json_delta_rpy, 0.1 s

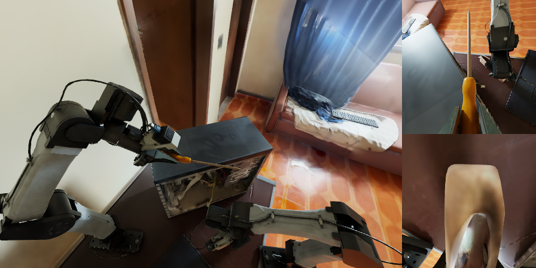R 56 -123 76, 7 -9 -99, 85 53 1, 34. L 142 97 446, 5 -81 -59, -97 10 -22, 22. Camera -103 10 804, 69 5 -72, 10 -99 3

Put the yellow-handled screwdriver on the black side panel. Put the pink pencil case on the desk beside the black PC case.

{"right": {"position": {"x": 4.0, "y": -4.2, "z": -0.3}, "rotation": {"roll": -0.1, "pitch": 0.0, "yaw": 0.9}, "grip": 0.30}, "left": {"position": {"x": -14.3, "y": -0.2, "z": -2.2}, "rotation": {"roll": 0.3, "pitch": 0.5, "yaw": -1.7}, "grip": 0.18}}
